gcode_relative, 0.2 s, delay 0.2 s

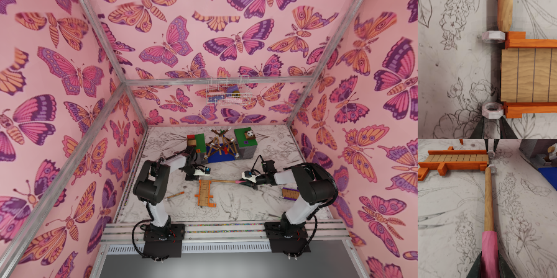R 251 -118 22, 11 87 -48, 99 -9 6, 17. L 283 148 18, -4 -33 -94, -100 9 1, 15. Camera -121 73 886, 64 0 -77, -2 -100 -1

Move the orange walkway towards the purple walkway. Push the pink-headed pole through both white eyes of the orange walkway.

T1 G91 G1 X1.3 Y3.9 Z0.5 A0.0 B0.0 C0.0 S0.0
T2 G91 G1 X0.0 Y0.0 Z0.0 A0.0 B0.0 C0.0 S14.9
